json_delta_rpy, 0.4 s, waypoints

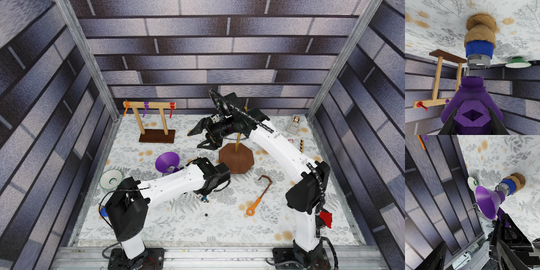R 343 87 291, 2 83 -56, -29 -53 -80, 61. L 270 153 169, 58 55 -60, -72 69 -7, 34. Camera -120 59 893, 63 0 -78, 0 -100 0

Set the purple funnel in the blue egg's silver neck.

{"right": {"position": {"x": 1.0, "y": 1.0, "z": -2.2}, "rotation": {"roll": -0.3, "pitch": 0.2, "yaw": 0.0}}, "left": {"position": {"x": -2.5, "y": 13.6, "z": -12.6}, "rotation": {"roll": 8.1, "pitch": -1.8, "yaw": -1.0}, "grip": 0.00}}
